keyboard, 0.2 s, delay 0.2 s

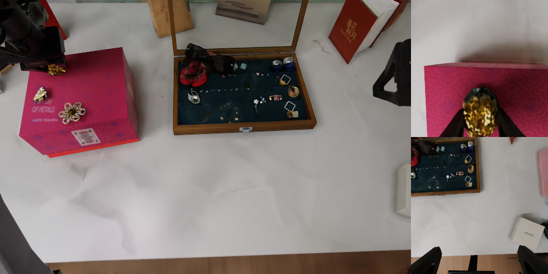R 271 254 217, 0 90 44, 100 0 0, 92. L -348 430 435, -9 95 31, 97 1 24, 39. Camera 559, 0 87 49, 100 0 0

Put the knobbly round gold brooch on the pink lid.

L> x3
